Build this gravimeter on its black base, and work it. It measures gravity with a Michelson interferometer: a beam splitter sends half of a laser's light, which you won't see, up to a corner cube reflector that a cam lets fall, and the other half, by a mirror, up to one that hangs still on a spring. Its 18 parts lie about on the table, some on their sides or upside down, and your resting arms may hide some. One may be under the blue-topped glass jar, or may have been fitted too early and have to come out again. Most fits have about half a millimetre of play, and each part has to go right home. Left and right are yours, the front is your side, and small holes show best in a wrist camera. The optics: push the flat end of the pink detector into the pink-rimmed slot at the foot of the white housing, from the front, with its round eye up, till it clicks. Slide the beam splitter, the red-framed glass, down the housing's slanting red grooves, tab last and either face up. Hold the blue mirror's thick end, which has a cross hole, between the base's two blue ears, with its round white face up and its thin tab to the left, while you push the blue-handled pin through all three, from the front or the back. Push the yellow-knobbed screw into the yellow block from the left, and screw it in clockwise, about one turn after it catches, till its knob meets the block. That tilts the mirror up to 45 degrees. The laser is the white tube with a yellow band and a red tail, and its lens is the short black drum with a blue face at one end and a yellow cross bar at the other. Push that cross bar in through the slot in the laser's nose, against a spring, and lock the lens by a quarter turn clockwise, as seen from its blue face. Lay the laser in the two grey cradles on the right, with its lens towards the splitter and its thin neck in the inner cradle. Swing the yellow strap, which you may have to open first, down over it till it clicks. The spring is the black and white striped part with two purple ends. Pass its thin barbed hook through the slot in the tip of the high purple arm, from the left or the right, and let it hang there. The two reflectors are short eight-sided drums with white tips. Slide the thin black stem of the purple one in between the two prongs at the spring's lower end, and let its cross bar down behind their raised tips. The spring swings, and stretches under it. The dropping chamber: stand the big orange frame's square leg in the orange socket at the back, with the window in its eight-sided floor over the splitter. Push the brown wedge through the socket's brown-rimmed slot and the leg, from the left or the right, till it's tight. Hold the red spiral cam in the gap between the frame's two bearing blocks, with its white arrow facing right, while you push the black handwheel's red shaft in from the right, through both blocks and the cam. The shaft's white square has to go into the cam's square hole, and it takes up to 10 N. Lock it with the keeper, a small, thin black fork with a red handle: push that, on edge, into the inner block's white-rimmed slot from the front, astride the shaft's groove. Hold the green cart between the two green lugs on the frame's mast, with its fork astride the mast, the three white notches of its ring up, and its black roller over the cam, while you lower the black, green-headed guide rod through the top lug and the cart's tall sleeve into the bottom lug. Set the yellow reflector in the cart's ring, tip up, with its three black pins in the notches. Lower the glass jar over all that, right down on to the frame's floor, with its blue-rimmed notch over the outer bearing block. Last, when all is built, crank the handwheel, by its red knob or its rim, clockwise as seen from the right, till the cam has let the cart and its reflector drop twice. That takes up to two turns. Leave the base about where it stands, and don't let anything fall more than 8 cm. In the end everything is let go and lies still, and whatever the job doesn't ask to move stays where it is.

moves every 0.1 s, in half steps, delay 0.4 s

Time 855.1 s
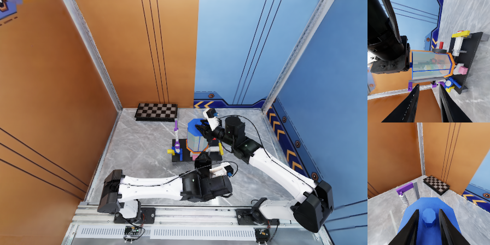C550 R518643370431524568570500571037 L522656335515531594509594467037

hold
hold
R517494485
R536488469
